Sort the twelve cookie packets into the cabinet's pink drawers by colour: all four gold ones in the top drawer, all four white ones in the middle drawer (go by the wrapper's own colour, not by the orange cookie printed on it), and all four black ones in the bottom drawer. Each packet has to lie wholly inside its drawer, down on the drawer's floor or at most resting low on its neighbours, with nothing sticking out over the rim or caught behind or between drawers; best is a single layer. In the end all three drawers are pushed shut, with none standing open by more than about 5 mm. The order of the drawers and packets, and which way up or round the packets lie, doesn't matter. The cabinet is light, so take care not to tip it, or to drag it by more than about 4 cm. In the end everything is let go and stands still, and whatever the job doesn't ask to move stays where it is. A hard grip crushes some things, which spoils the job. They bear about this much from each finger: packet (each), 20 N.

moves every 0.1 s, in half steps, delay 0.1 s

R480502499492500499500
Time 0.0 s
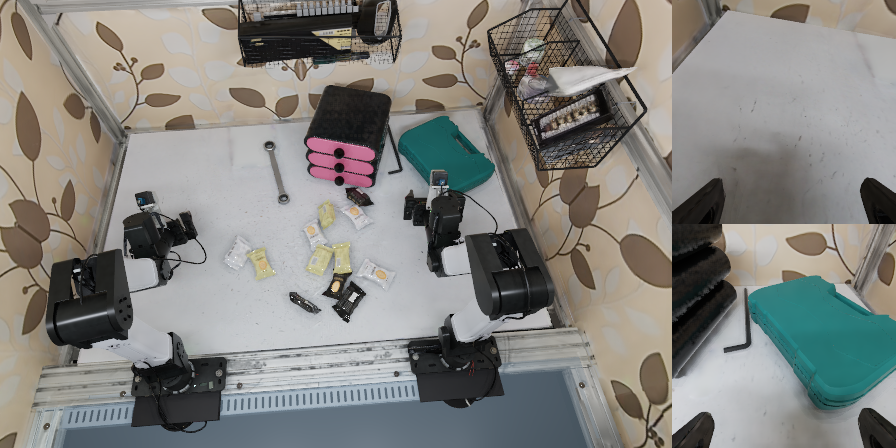C560 R560718400505536593600496496091 L392726385487552584597489522090

R461504496485498496500
R419502493471496493493
R395498490463498492493
R372506485448500488491
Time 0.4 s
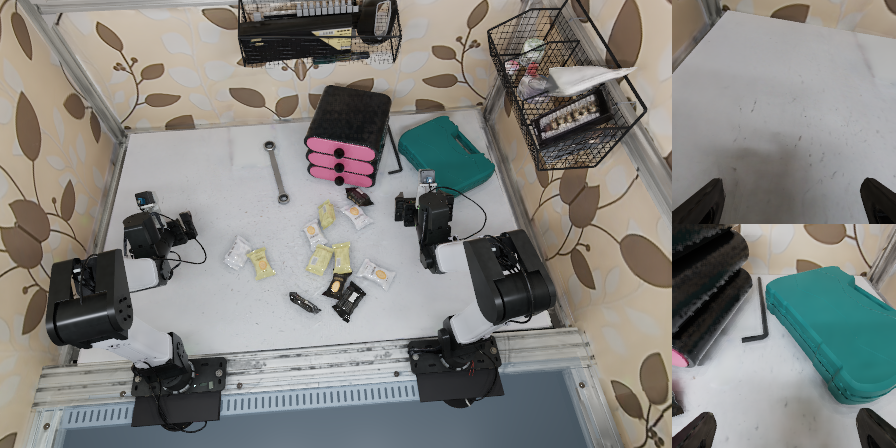C560 R553719400503542591600494500088 L392726385487552584597489522090

R366526472434504483494
R368544461422506476491
R375562451416506471493
R387564443415506469491
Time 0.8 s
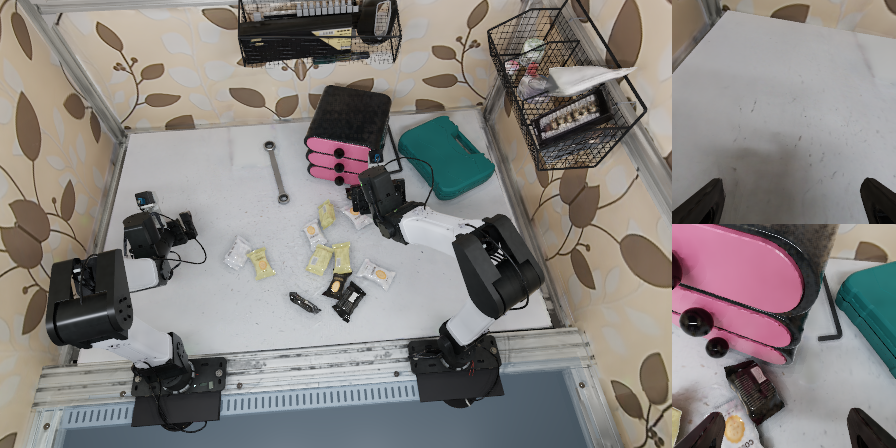C560 R524713402496559580599493510077 L392726385487552584597489522090

R391558439418506467494
R414548440428506470494
R433542439436504474500
R472536439449504477500
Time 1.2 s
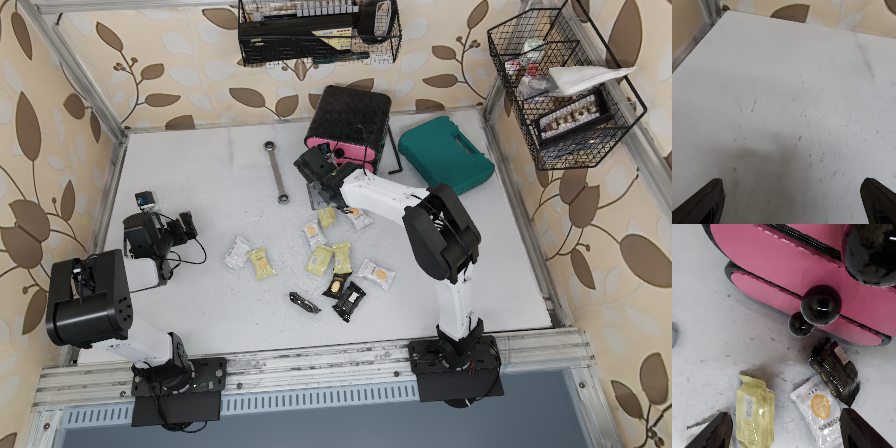C560 R498718401501583556598488516067 L392726385487552584597489522090

R490528448461504479500
R509522457471504483500
R511518468481502487500
R513514474488502489500
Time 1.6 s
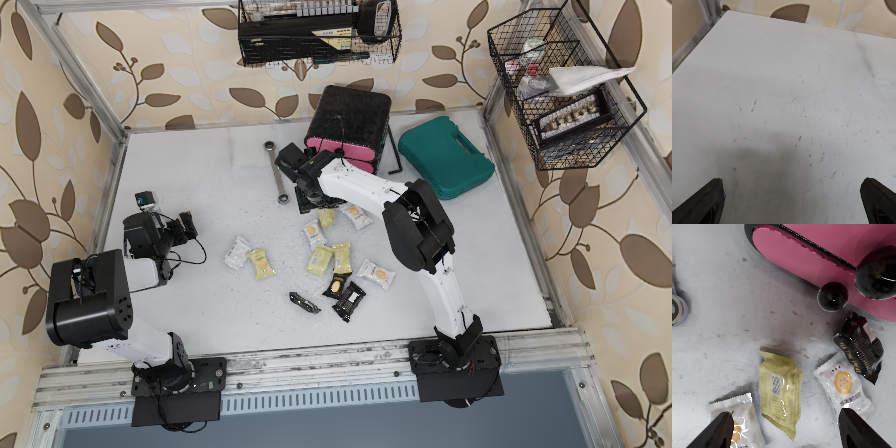C560 R492721396508592539597484517066 L392726385487552584597489522090

R509512481491502491500
R506510484493500493500
R504510488494500495500
R502508489495500496500
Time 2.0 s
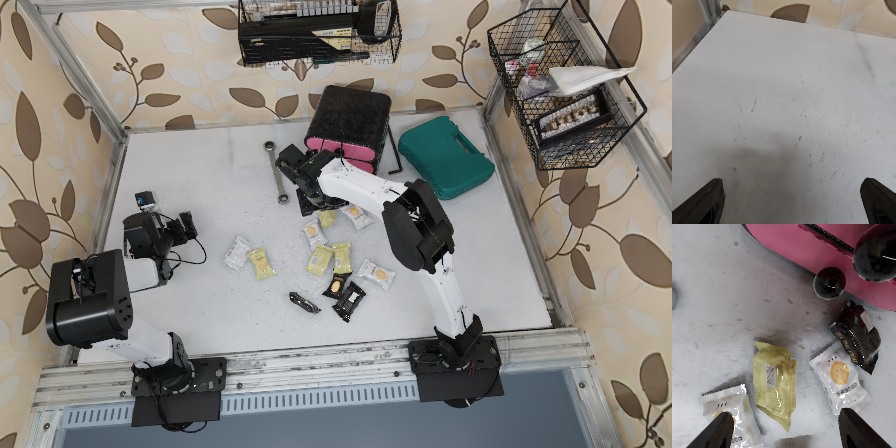C560 R493721394510593536597483517066 L392726385487552584597489522090

R500506493
hold
hold
hold
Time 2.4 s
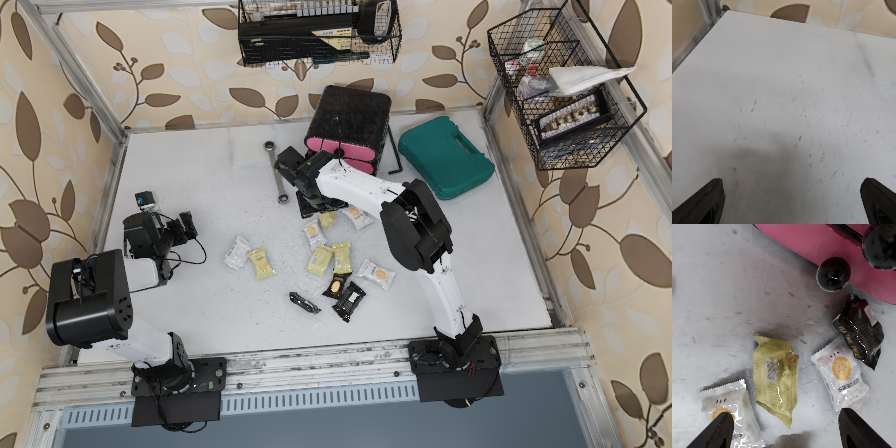C560 R493723393511593535597482518066 L392726385487552584597489522090

hold
R499520506
R497538510
R500554510
R502564510
R504562512
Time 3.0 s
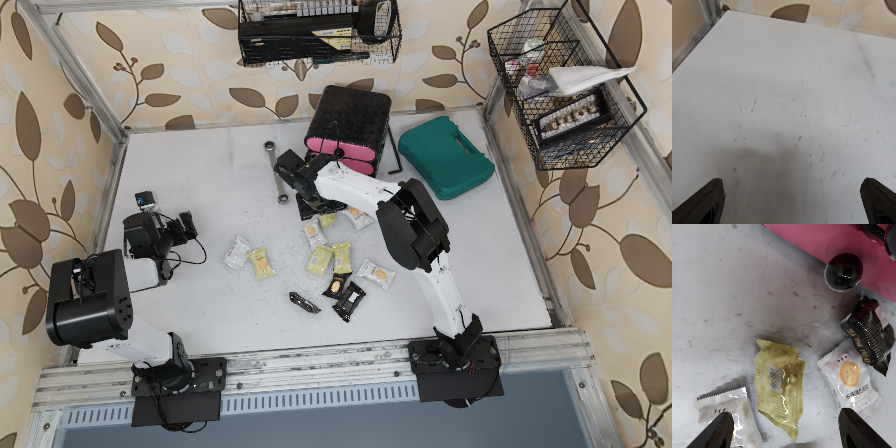C560 R493726393512593534597481518066 L392726385487552584597489522090

R504554517
R504544517504498502495
R505536514503498500495
R505530514
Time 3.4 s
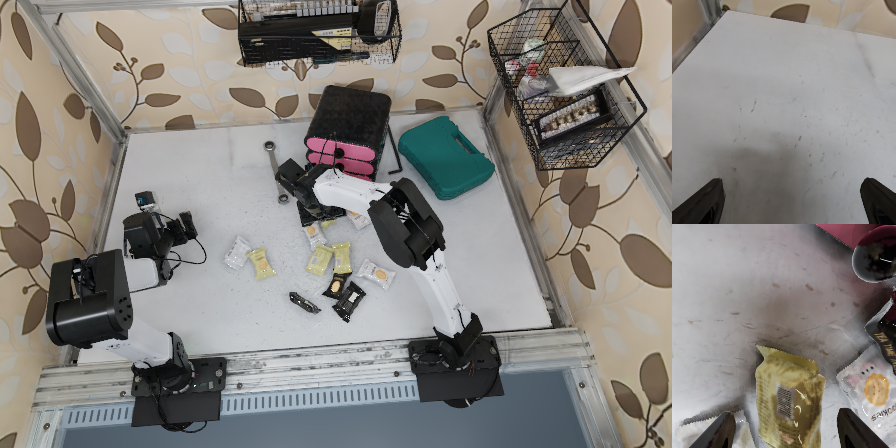C560 R492735394512593534597481518062 L392726385487552584597489522090

R506528513
R508528511
R511528509
R512522506
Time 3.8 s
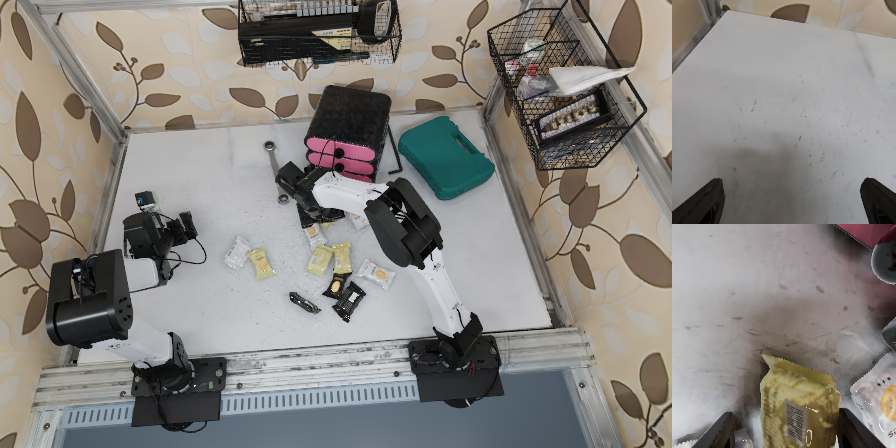C560 R491738394511593534597482518061 L392726385487552584597489522090

R513516505
R513512505
R512510506
R513510505
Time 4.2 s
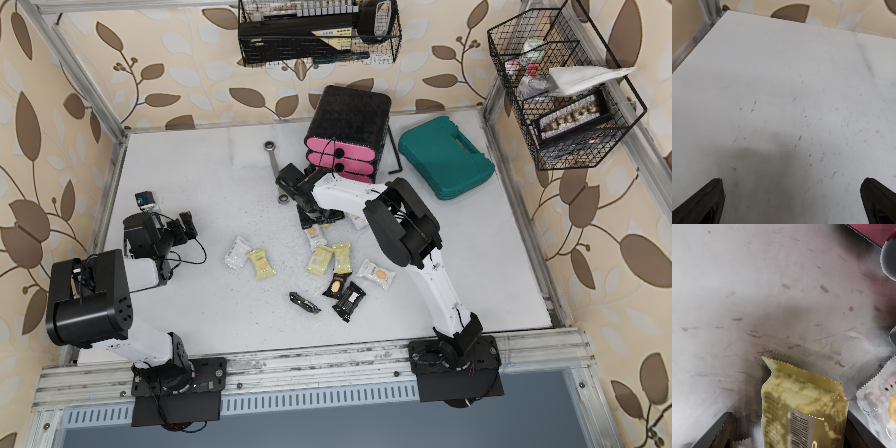C560 R491739395511593535597482518061 L392726385487552584597489522090

R512508506
R508506504
R508506501
R506506498
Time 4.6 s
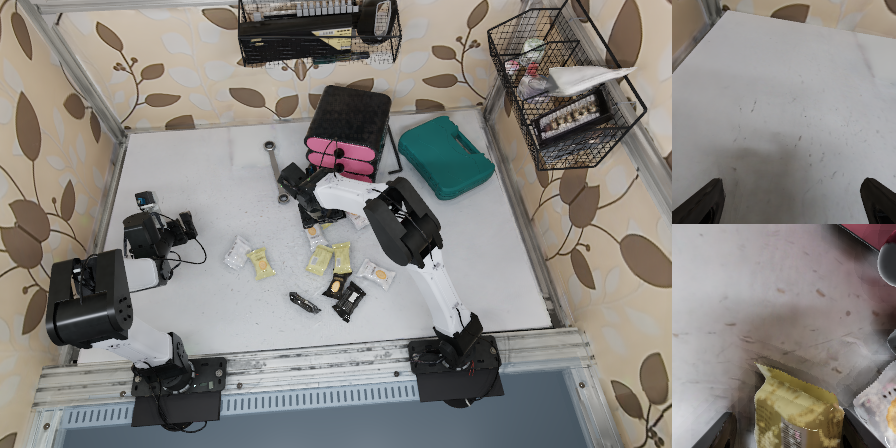C560 R492739395511593535597482519061 L392726385487552584597489522090

R506506498
R506504498
R506506498
R506506498
R506504498
R506504498
R506504498
R506504498
R506500498
R506494498
R506494498499500498495
R506494498499500498495
R506494498499500498493
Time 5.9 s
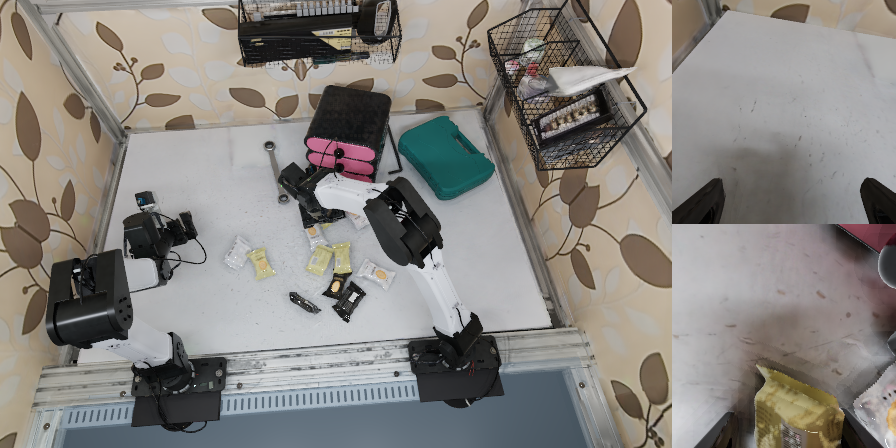C560 R492739396510593535597482519058 L392726385487552584597489522090

R503494498499500498493
R503494498499500498493
R503492498500500500493
R500492497500500500493
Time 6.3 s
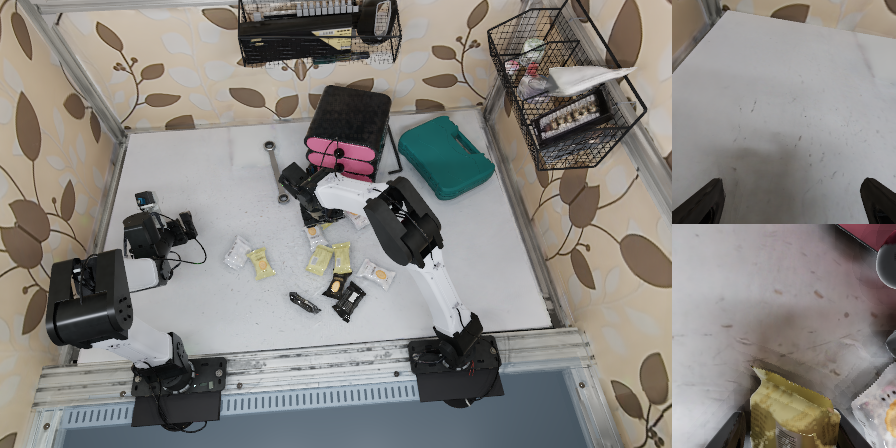C560 R493740396511593535597482519050 L392726385487552584597489522090

R499492498500500500494
R499492498500500500494
R497492500
R497492502501500502495
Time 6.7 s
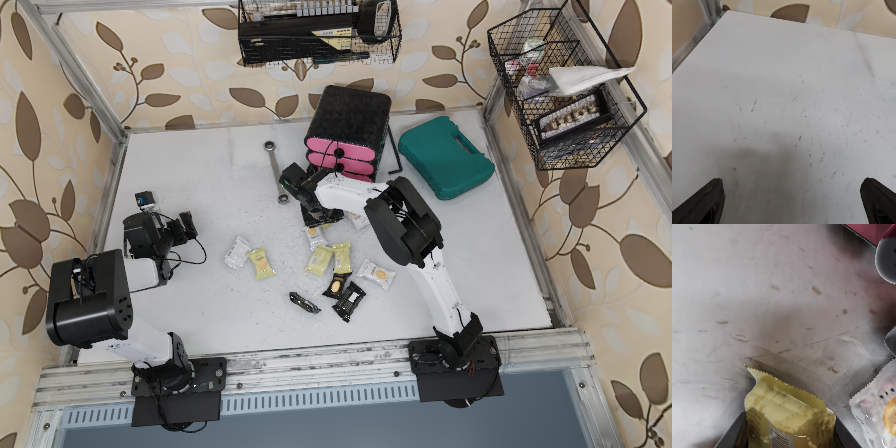C560 R493740395512593534596481519041 L392726385487552584597489522090

R497492502
R495492503502500503494
R495492503502500503495
R495492503502500503495
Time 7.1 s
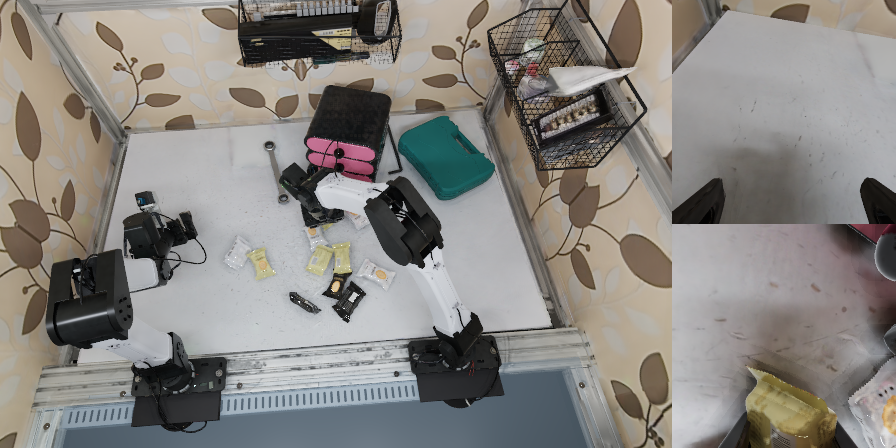C560 R493740395512593534596481519038 L392726385487552584597489522090

R495492503502500503507
R495492503
R495492503
R495482503
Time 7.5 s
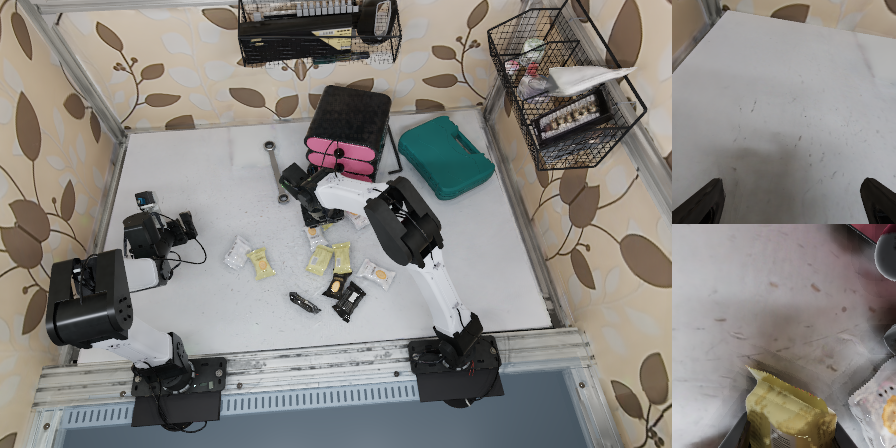C560 R493740395512593534596481519038 L392726385487552584597489522090

R495472503
R495456503
R493442505
R493422505
R497410502
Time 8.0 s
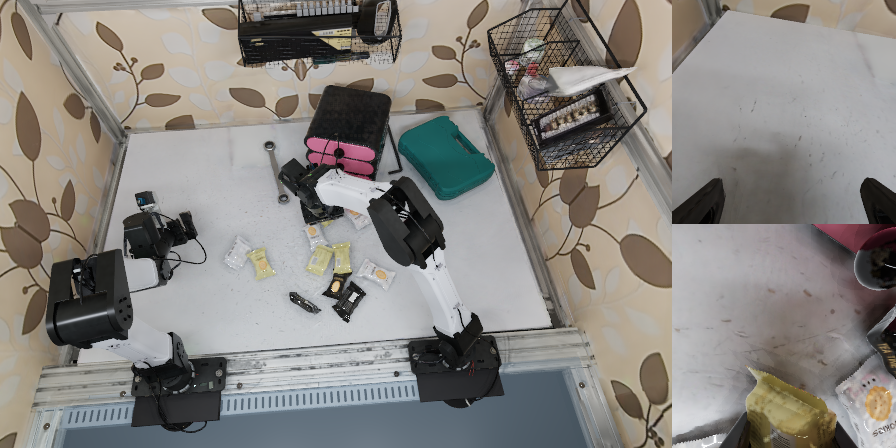C560 R493735395512593534596481519038 L392726385487552584597489522090

R499420498
R502434496
R504466492
R504486492
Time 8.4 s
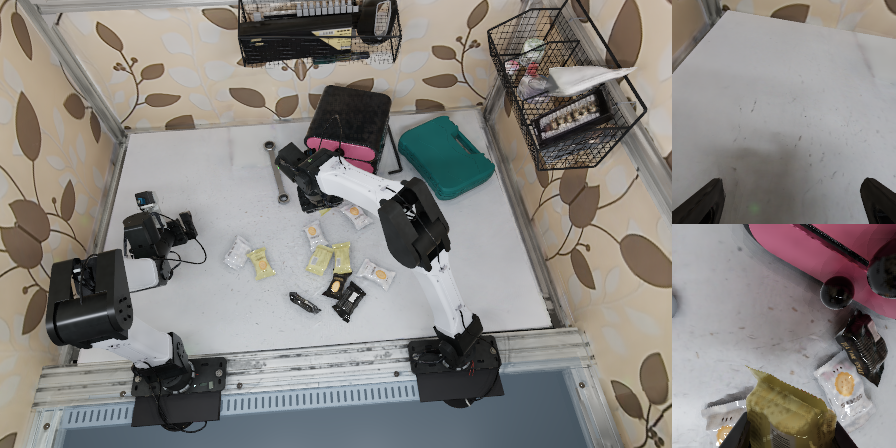C560 R492723396510593536597483519038 L392726385487552584597489522090

R503496493
R499496498
R496494501
R494494502
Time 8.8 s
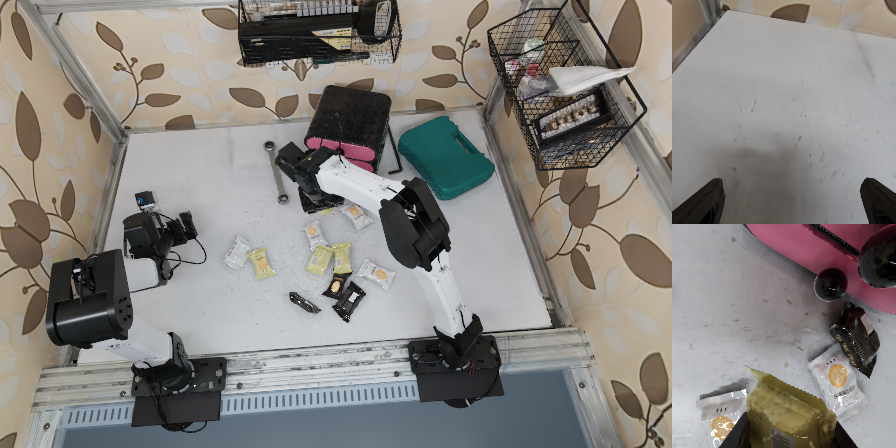C560 R494722395512593534596481519038 L392726385487552584597489522090

R494494502
R495496503
hold
hold
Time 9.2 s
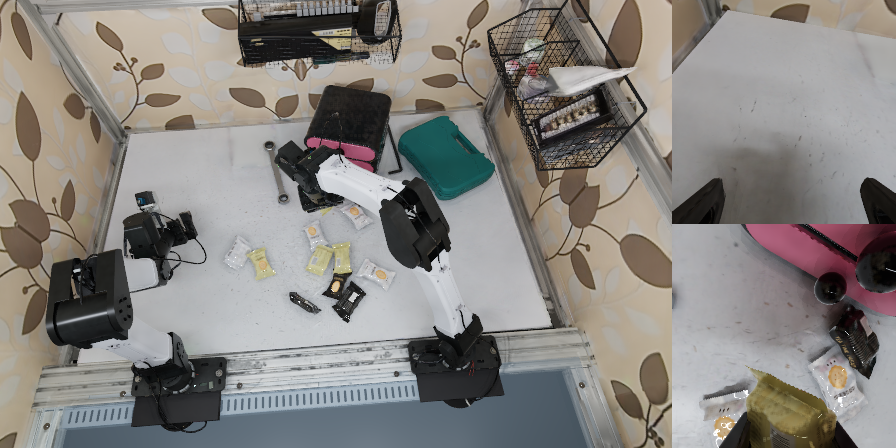C560 R493721396511593535596481519038 L392726385487552584597489522090

hold
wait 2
R519504489499502506500
R538506481498502514500
R577508463496506529500
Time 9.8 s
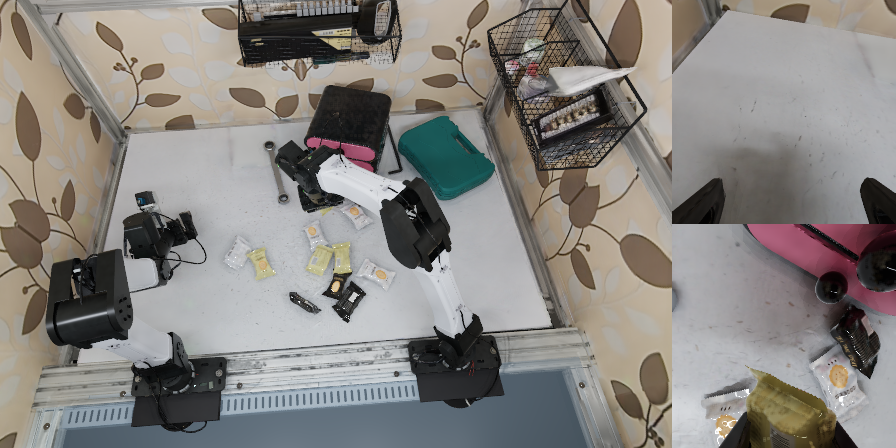C560 R494722394510594534597482519038 L392726385487552584597489522090

R597500461498508546500
R613498455498508560500
R609496457501506570500
R588506462503502567500
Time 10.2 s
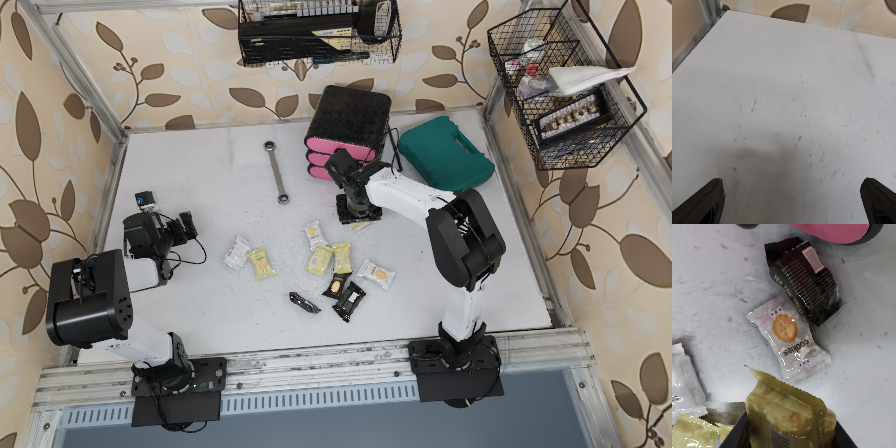C560 R516723384496596528599501511038 L392726385487552584597489522090

R569512466502498562500
R531532481504492548500
R508550487505488535500
R488560496506488523500
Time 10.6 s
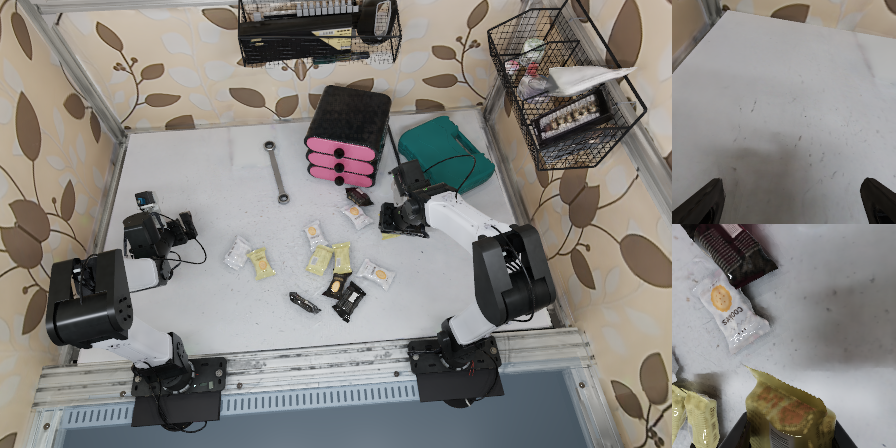C560 R532726378473592528596527502038 L392726385487552584597489522090

R483558504508490514500
R485552513507492510500
R489552512505494507500
R492538510503496505500
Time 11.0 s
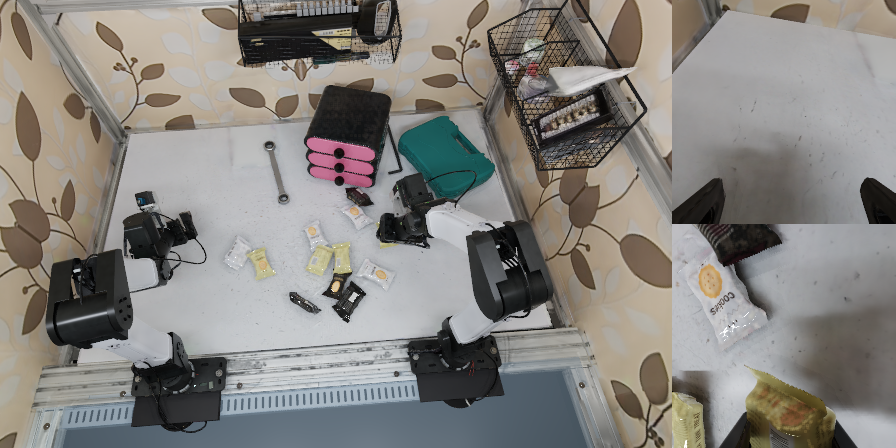C560 R531734377467590527594533506038 L392726385487552584597489522090

R495526506503496505500
R495516503
R497516500
R505516497500498503516
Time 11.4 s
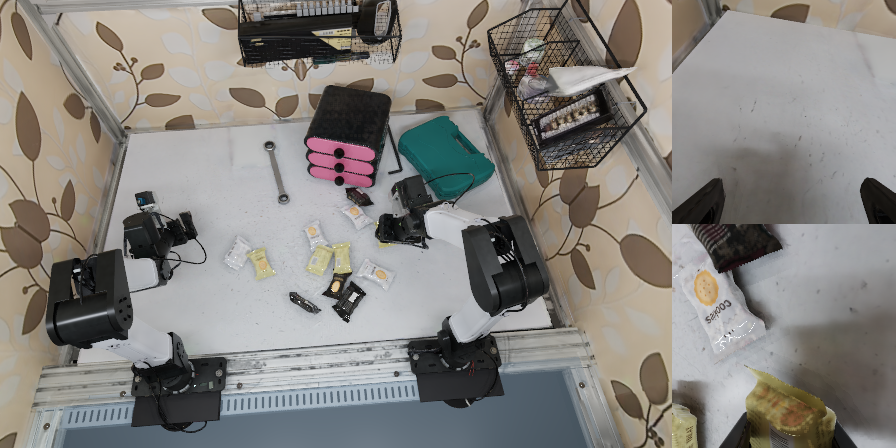C560 R530736378465589529594534508037 L392726385487552584597489522090

R511516495498498501516
R519512496498498501510
R520508498
R517508496
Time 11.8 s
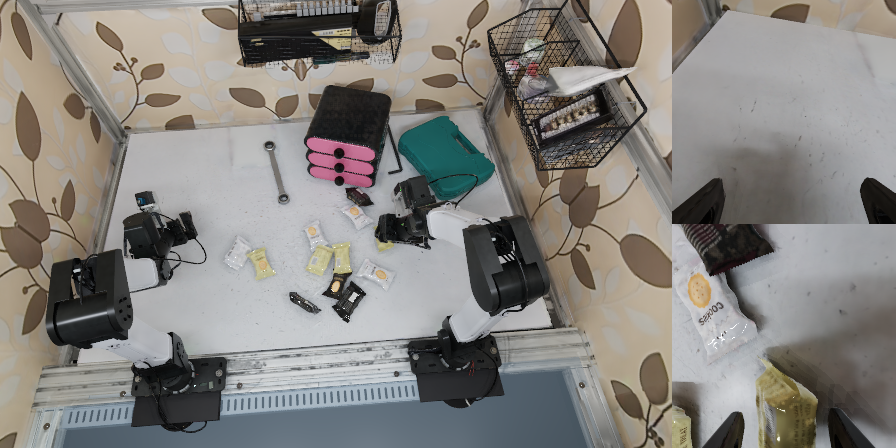C560 R532736379465589530594535507052 L392726385487552584597489522090

R509510491
R502510489
R499510488
R500510490
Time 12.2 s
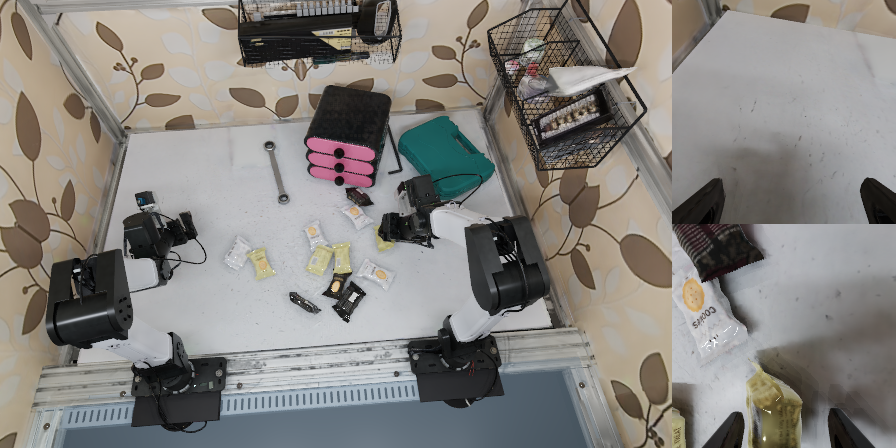C560 R534736380464588530593535508052 L392726385487552584597489522090

R502510489
R502510489
R500510490
R498506494
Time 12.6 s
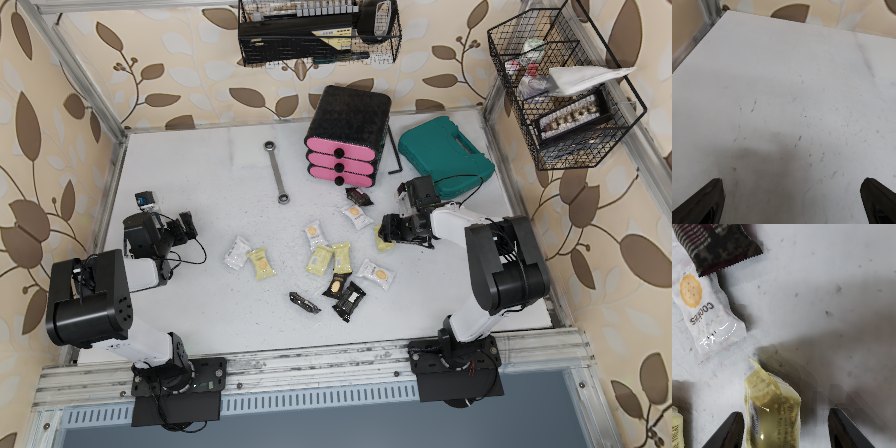C560 R534737379464589529593535509052 L392726385487552584597489522090

R500504497
hold
hold
R504482495
R507462493
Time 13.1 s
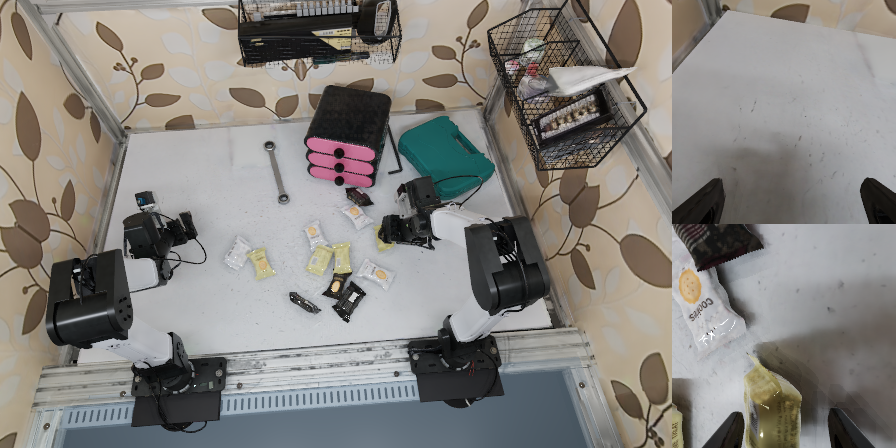C560 R534737378464589529593535509052 L392726385487552584597489522090

R505438497
R500414507
R477406531514506495500
R460410540519512489500
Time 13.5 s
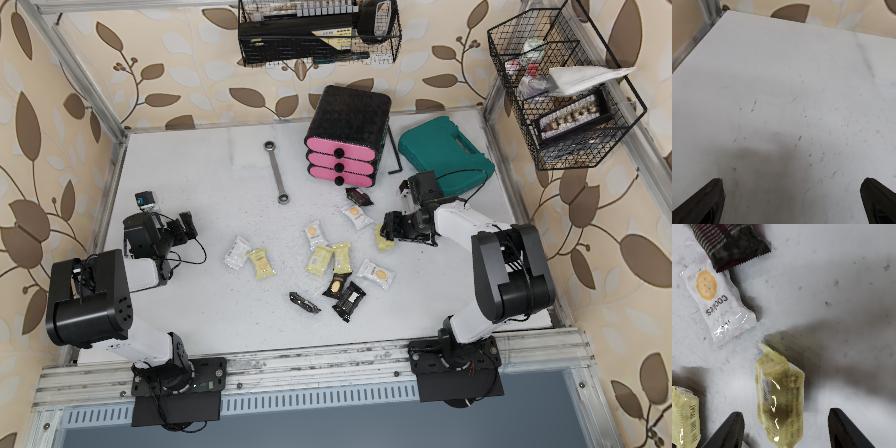C560 R535730378464589528593535508052 L392726385487552584597489522090

R435416560533526477500
R420414581545536471500
R416410600555548466500
R422410618562558466500
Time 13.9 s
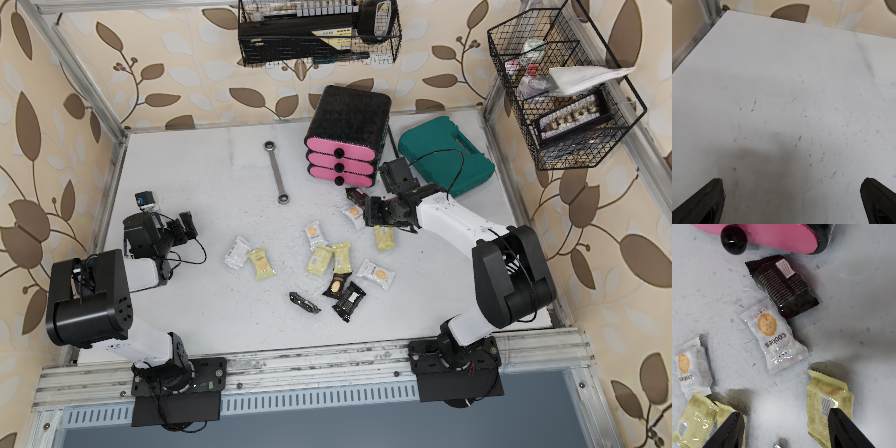C560 R521718385474587542597524510052 L392726385487552584597489522090

R428406624566562466500
R434400622570562468500
R449404604565556471500
R465412586558550474500
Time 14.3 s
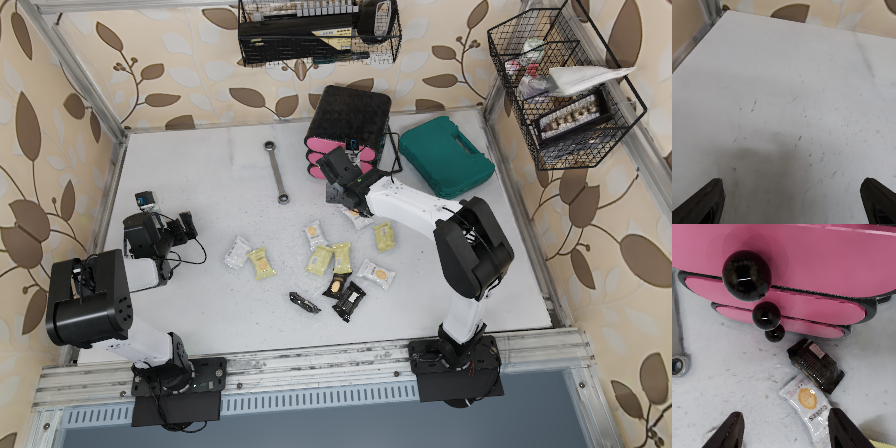C560 R504709401499574567600506496052 L392726385487552584597489522090

R485430559545542481496
R496444539535532483500
R508460519524524488500
R509468509517516493500
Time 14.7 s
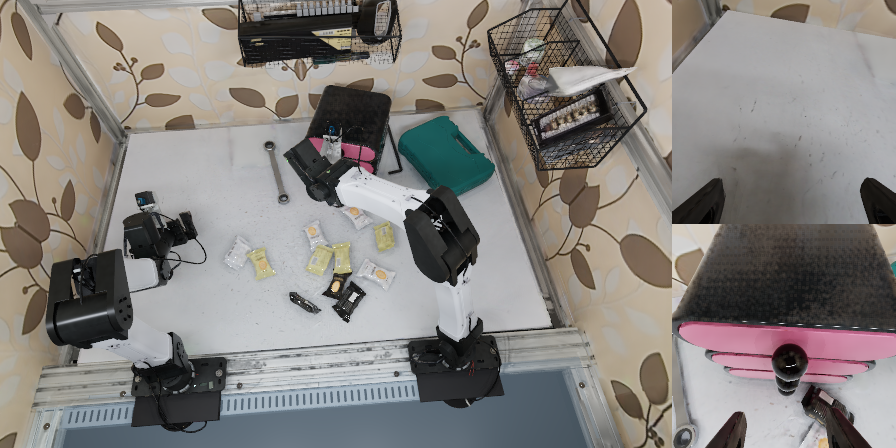C560 R499701411516560578598499481049 L392726385487552584597489522090

R508474504512512496500
R502478503512510499500
R500478503510508500500
R500478503510508500500
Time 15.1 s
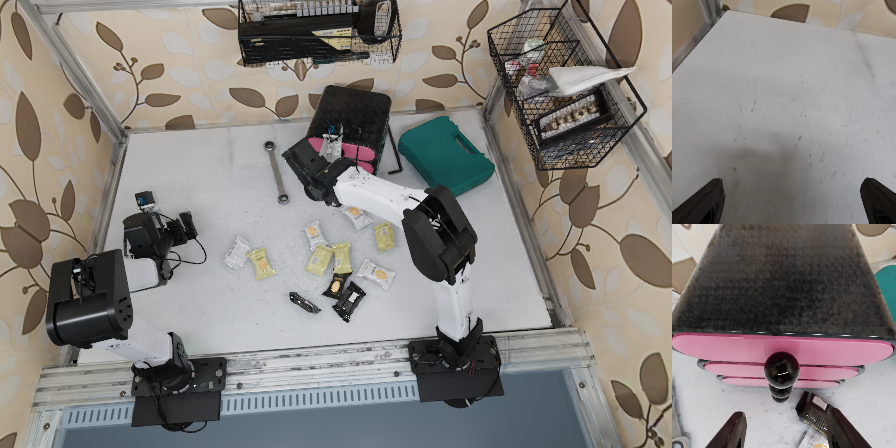C560 R500700411520558579598497478049 L392726385487552584597489522090

R498482504507506500500
R498490501504504499500
hold
hold
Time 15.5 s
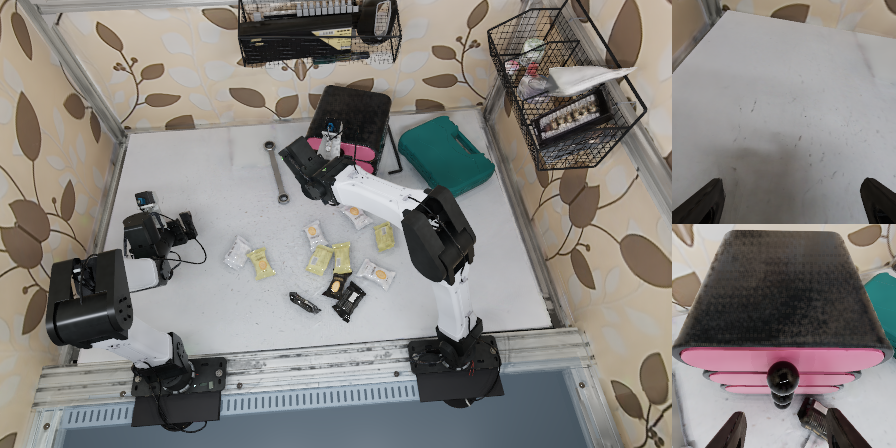C560 R500698412522555581597498475049 L392726385487552584597489522090

hold
hold
hold
R503510518
R507520534
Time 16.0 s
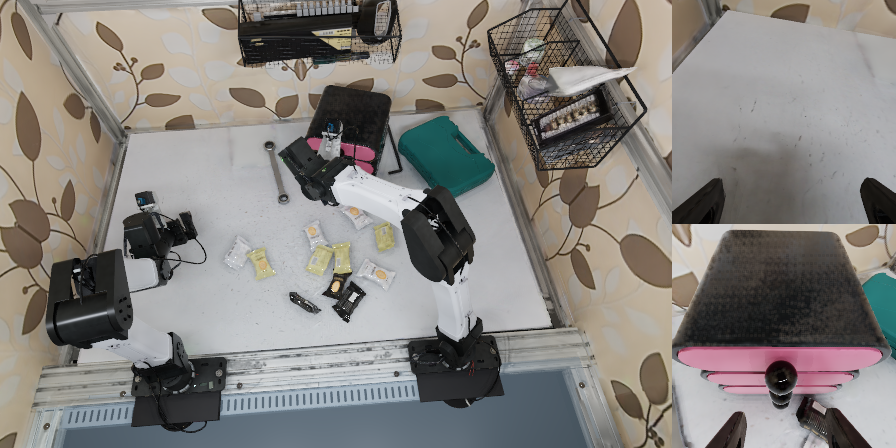C560 R500698412522555581597498475049 L392726385487552584597489522090

R511526546
R510524552
R510516552503498505495
R504510548505496507495
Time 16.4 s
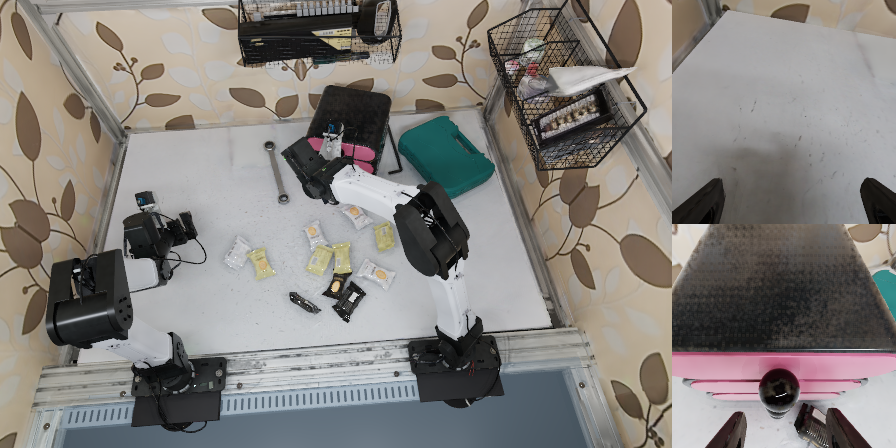C560 R502703416525555580596495474048 L392726385487552584597489522090

R496502537503496508494
R496496525502496506500
R493492517502496506495
R496492512502496506500
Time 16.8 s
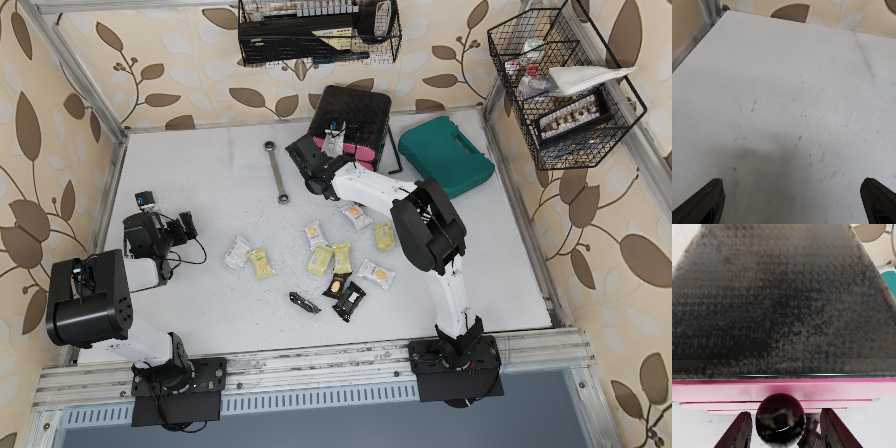C560 R502705420524555580596495474042 L392726385487552584597489522090

R496494512502496506494
R496494512501496504495
R500496510501496504491
R500496507501498502492
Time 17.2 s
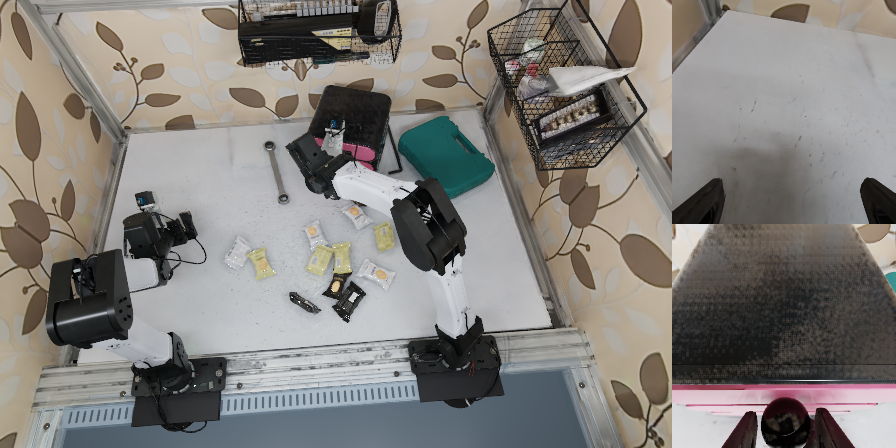C560 R502705421523555580597497475034 L392726385487552584597489522090

R500496503501498502491
R500496500501500502491
R500498500501500502495
R499498498501500502495
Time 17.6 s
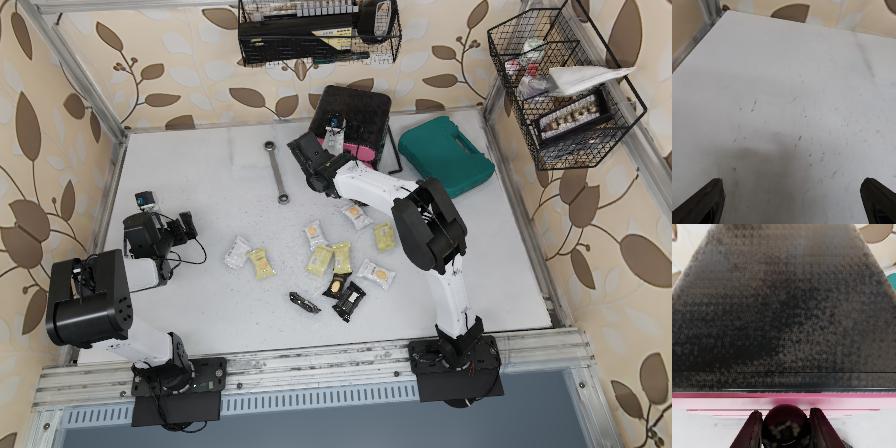C560 R502704421522555581597498475028 L392726385487552584597489522090

R500498500501500502495
R500498500501500502506
R498498480
R496498459501504502500
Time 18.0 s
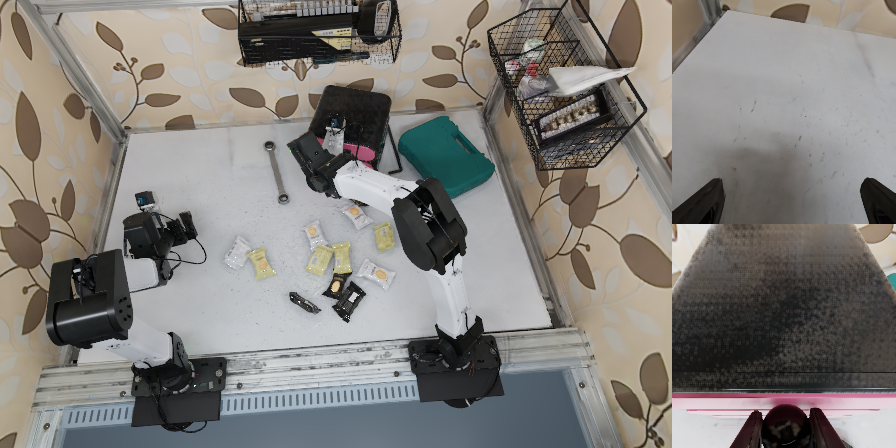C560 R502704421522555581597498475028 L392726385487552584597489522090

R491500431
R488500410500506500500
R486500397499506498500
R487500394499506498500
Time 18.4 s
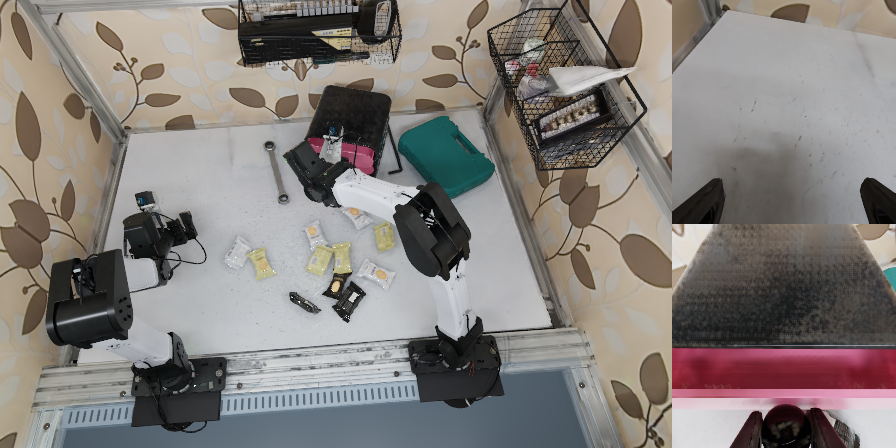C560 R500704414521554581597498476028 L392726385487552584597489522090

R488500396499506498500
R490500395499506498500
R488500396
R486500397
